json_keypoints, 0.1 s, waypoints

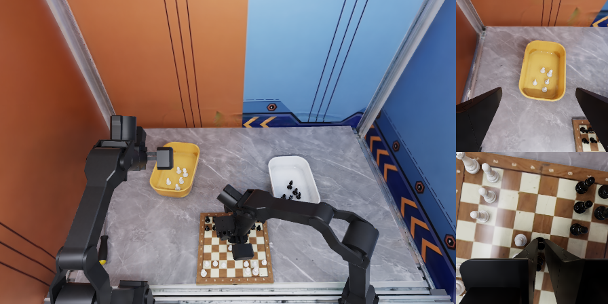R 206 46 39, -5 32 -95, 99 17 0, 6. L 355 299 282, 65 0 -76, 1 -100 1, 86. Camera -128 55 878, 65 0 -76, 0 -100 0
{"right": {"points": [212.2, 7.2, 152.6, 193.1, 43.3, 39.0, 218.7, 47.8, 39.1]}, "left": {"points": [276.0, 298.8, 372.5, 355.0, 246.1, 282.0, 354.0, 352.1, 281.5]}}

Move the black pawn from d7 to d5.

{"right": {"points": [212.9, 6.3, 149.3, 189.6, 41.9, 35.8, 223.0, 48.2, 36.0]}, "left": {"points": [276.2, 299.3, 372.6, 355.2, 246.6, 282.2, 354.0, 352.3, 281.3]}}
